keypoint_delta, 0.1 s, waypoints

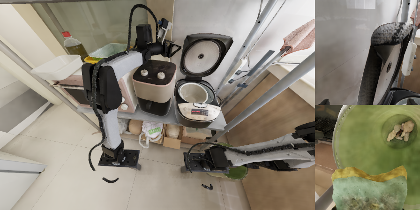R 527 686 122, 1 94 34, -8 34 -94, 53. L 95 166 573, 92 1 38, 38 -1 -92, 78. Camera 557, -2 76 65, 100 3 0

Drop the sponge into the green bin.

R499501501497508476501491524 L500499499502502499497502506
